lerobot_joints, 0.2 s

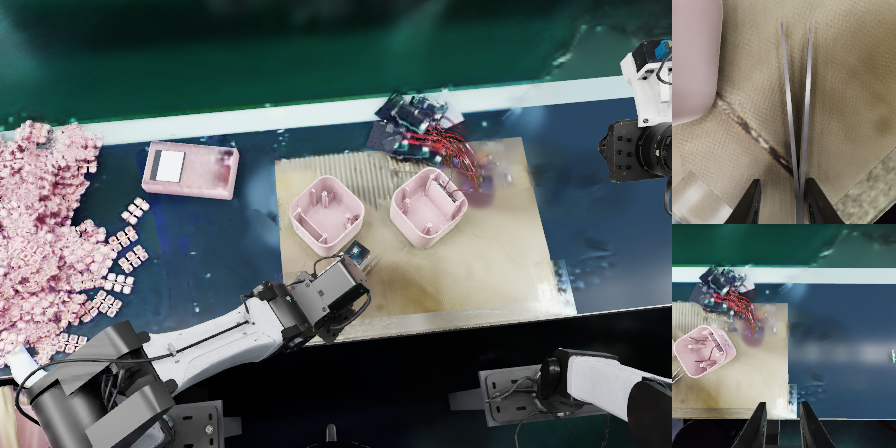R joints -12 77 97 -83 -6 -11, 279 -351 305, 47 1 -88, 1 -100 -1, 26. L joints -62 96 47 -21 -7 -15, 180 20 15, 28 -25 -93, -71 -70 -2, 33. Camera 1 29 958, 31 -3 -95, -11 -99 0
{"right_j1.pos": -11.5, "right_j2.pos": 76.9, "right_j3.pos": 96.7, "right_j4.pos": -82.6, "right_j5.pos": -5.9, "right_j6.pos": -10.7, "right_grip.pos": 27, "left_j1.pos": -61.9, "left_j2.pos": 96.1, "left_j3.pos": 47.4, "left_j4.pos": -20.5, "left_j5.pos": -7.0, "left_j6.pos": -15.3, "left_grip.pos": 35}

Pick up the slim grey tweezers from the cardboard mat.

{"right_j1.pos": -11.5, "right_j2.pos": 76.9, "right_j3.pos": 96.7, "right_j4.pos": -82.6, "right_j5.pos": -5.9, "right_j6.pos": -10.7, "right_grip.pos": 27, "left_j1.pos": -63.6, "left_j2.pos": 90.3, "left_j3.pos": 45.5, "left_j4.pos": -22.5, "left_j5.pos": -7.4, "left_j6.pos": -17.1, "left_grip.pos": 36}
